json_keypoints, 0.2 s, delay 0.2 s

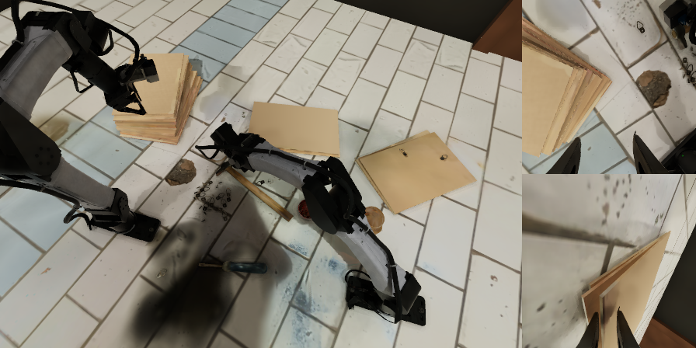R 366 86 29, 76 0 -66, 65 12 75, 15. L 286 399 203, 20 -25 -95, -75 -66 1, 46. Camera -95 -56 721, 45 11 -88, 27 -96 2
{"right": {"points": [275.3, 85.9, 107.4, 354.6, 83.7, 15.7, 377.2, 87.7, 41.8]}, "left": {"points": [261.5, 429.1, 317.0, 261.4, 377.1, 204.0, 310.7, 420.7, 203.0]}}

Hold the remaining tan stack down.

{"right": {"points": [263.0, 83.7, 121.7, 340.3, 81.7, 27.2, 368.9, 86.3, 61.0]}, "left": {"points": [261.6, 429.1, 316.7, 260.8, 376.6, 203.7, 311.2, 421.0, 202.7]}}
